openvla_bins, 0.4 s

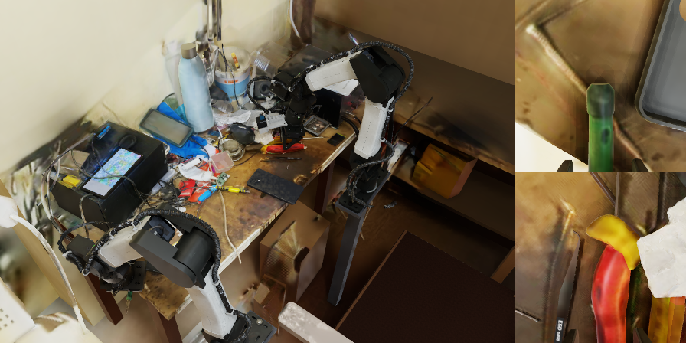R 88 -92 1446, -24 69 68, -16 -72 68, 35. L -315 277 1140, 2 39 92, 100 0 -2, 37. Camera 1040, 0 -68 -74

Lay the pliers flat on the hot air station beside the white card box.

128 129 129 128 128 128 94 128 128 128 128 128 128 97
